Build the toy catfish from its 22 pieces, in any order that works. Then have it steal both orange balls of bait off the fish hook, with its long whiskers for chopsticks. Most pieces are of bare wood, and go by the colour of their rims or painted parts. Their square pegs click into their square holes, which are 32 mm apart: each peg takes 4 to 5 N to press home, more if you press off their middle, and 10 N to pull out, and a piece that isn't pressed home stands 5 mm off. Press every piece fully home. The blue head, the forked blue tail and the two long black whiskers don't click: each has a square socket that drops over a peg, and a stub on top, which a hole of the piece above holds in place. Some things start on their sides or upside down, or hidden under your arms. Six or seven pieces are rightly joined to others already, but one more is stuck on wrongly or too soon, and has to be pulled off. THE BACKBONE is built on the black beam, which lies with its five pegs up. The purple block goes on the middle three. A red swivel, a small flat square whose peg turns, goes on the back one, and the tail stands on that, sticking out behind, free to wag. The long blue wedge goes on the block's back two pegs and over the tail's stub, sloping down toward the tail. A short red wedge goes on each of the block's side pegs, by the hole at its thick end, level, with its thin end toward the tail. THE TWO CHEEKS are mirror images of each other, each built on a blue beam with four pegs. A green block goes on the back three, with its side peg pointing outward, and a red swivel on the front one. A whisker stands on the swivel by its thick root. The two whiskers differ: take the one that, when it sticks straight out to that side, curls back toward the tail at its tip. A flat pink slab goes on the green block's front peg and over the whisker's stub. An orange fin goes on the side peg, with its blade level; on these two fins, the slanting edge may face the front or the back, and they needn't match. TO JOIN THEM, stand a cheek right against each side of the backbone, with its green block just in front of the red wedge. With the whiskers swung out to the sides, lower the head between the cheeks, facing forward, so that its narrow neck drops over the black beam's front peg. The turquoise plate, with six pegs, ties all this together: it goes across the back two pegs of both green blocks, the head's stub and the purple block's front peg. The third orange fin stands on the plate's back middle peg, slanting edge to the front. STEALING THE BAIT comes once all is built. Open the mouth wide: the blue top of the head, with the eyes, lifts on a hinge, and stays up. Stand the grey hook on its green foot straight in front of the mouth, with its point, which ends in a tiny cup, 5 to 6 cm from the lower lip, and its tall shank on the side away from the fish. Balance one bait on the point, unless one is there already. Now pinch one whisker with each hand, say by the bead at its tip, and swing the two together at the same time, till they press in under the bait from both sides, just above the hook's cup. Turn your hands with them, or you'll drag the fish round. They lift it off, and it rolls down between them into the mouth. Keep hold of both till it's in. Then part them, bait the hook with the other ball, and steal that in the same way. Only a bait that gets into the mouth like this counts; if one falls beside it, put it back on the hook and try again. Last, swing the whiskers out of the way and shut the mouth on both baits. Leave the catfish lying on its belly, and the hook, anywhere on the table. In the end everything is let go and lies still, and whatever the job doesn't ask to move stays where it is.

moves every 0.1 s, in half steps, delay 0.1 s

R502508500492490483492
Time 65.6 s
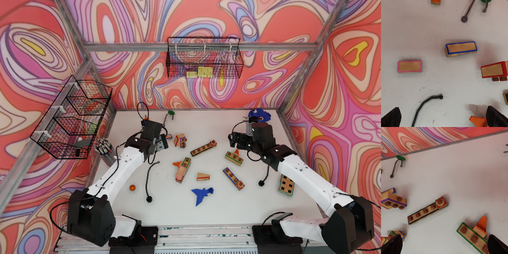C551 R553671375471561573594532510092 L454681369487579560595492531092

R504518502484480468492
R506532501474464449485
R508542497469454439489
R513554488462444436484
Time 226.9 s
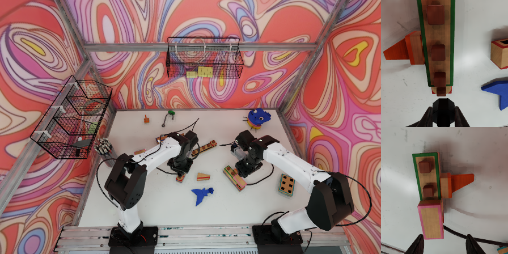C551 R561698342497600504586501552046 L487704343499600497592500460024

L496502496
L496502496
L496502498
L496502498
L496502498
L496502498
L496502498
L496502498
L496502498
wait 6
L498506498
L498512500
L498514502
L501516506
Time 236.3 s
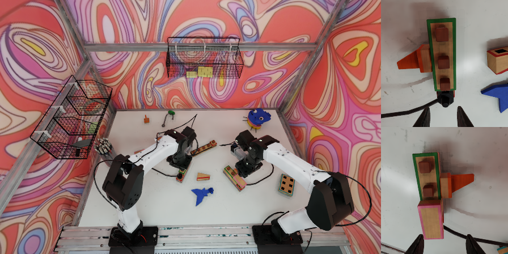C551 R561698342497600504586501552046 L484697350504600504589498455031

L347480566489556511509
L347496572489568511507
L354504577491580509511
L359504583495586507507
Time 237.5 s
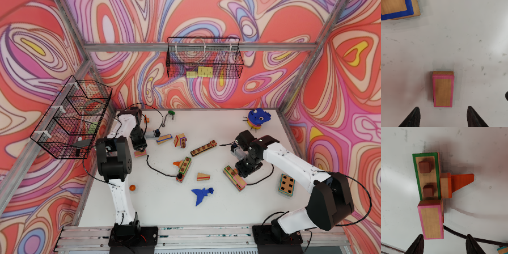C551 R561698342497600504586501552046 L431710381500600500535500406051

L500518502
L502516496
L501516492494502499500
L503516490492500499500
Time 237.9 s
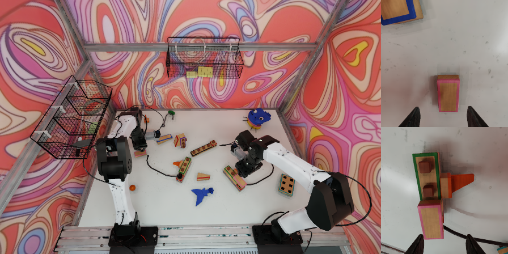C551 R561698342497600504586501552046 L431710382500600503533503406051

L503516488492500499500
L503514488492500499500
L503514488492500497500
L503514488492500497500
L503514488492500497500
L503514488492500497500
L503514488492500497500
L501530488492500499500
L499542488492500499500
L499542488492500501500
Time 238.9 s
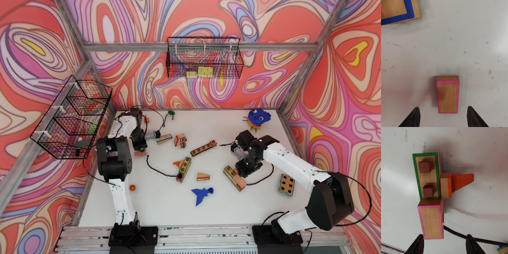C551 R561698342497600504586501552046 L431713381500600500533500406051

L498538496
L498530502
L498528502
L498528500
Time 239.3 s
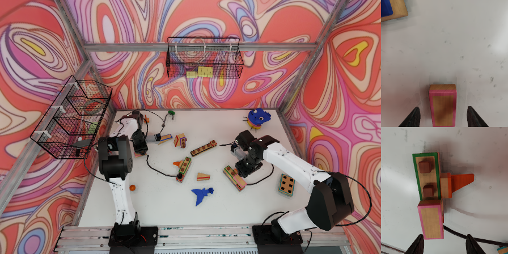C551 R561698342497600504586501552046 L431717381500600500533500406051

L498522498
L498522500
L498522500
L498524498
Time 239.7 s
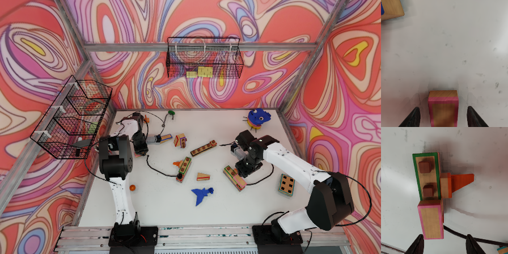C551 R561698342497600504586501552046 L431719381500600500533500406051

L498520496
L498514496
L498510498
L498508496
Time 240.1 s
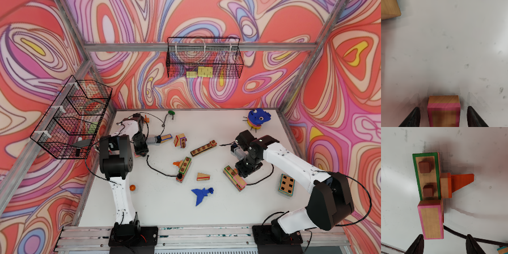C551 R561698342497600504586501552046 L431721381500600500533500406051

L498508496
L498508496
L498508496
L498508496
L498508496
L498506496
L498502496
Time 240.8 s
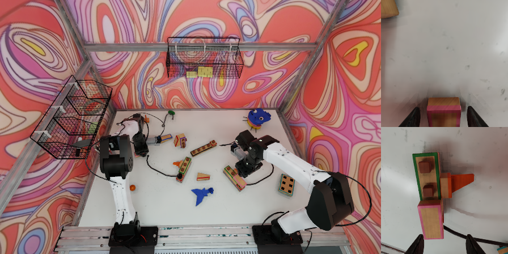C551 R561698342497600504586501552046 L431722381499600499533500406051

L500500498
hold
L500500498500500500460
L500500498500500500460
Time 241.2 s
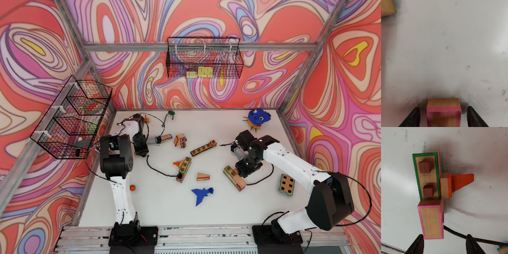C551 R561698342497600504586501552046 L431722381499600499533500406034

L500500498500500500466
L500500500500500500471
L500500500500500500471
L500500500500500500471
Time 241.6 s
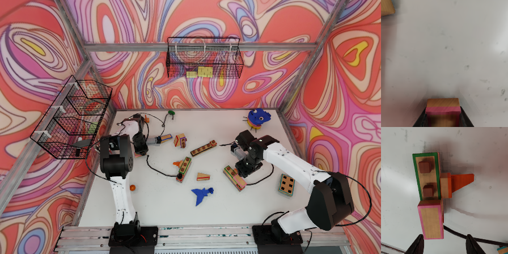C551 R561698342497600504586501552046 L431721381499600499533499406030

L499462506504500500490
L499426510508500499490
L509386505508496499490
L518354498510490499490
L555338469508474497490
L588336445506460497490
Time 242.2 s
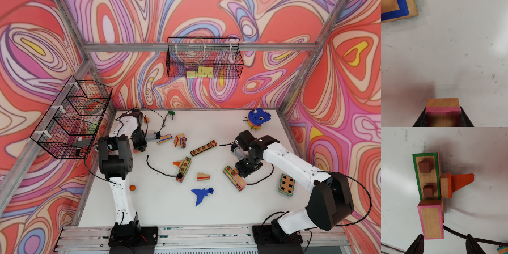C551 R561698342497600504586501552046 L433705381499600502539502408030

L629380414499444494490
L649422398495432495490
L654456391493422493490
L651472396495416493490
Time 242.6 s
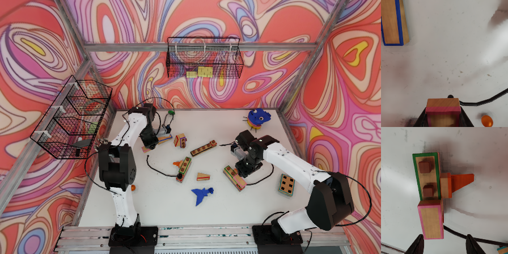C551 R561698342497600504586501552046 L458694367499600500560501420030

L650476406499414494490
L651474410501412494490
L632496424501420494490
L611522433500426496490
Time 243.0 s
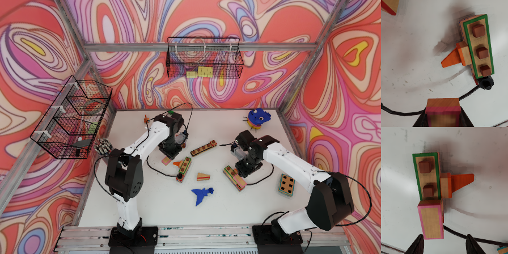C551 R561698342497600504586501552046 L480694355498600499579501439030

L564542460500444496490
L531548488504460496490
L513532505505476495490
L511516511505486495490
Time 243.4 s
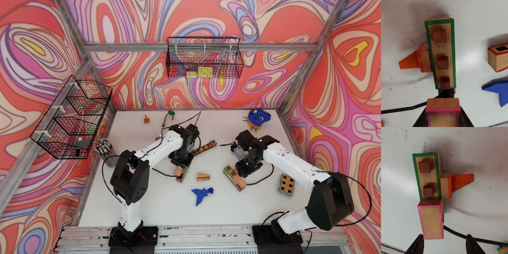C551 R561698342497600504586501552046 L487702348498600497590501457030

L511500511505492495490
L509498507504494496490
L507498505504496498490
L506498503
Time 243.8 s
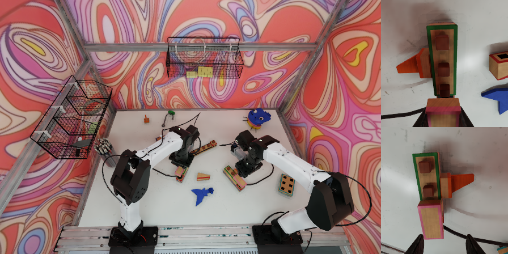C551 R561698342497600504586501552046 L488702349499600498591500459030

L504498502
L504498502
L504498500
L504496500
L504496500
L504496500
L504496500
L504496500
L504498500
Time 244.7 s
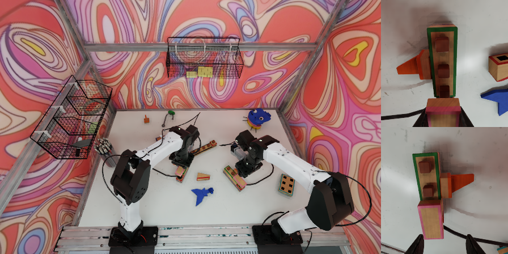C551 R561698342497600504586501552046 L488703349499600499591500459030

L504498500
hold
hold
hold
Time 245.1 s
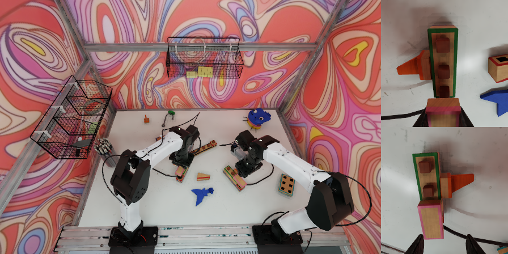C551 R561698342497600504586501552046 L488703350499600499592500460030

L500502500
L500508500
L500510500
L502512500
L502514500
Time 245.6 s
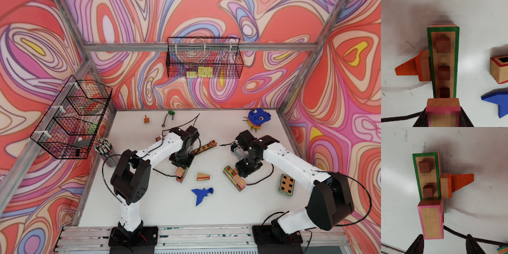C551 R561698342497600504586501552046 L488704349499600499592500460030

L502514500
L502508502
L502502504
L502498504
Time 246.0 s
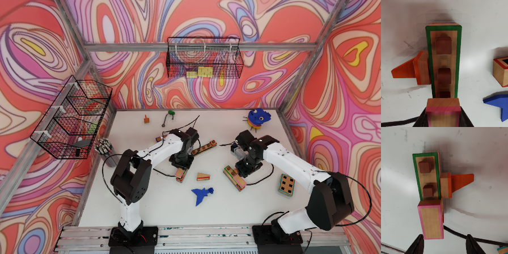C551 R561698342497600504586501552046 L488706349499600499592500460030

hold
hold
hold
L502500502
L504500502
L504500502
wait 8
L500506500
L498510498496500502490
L498512496
L495516495495500505490
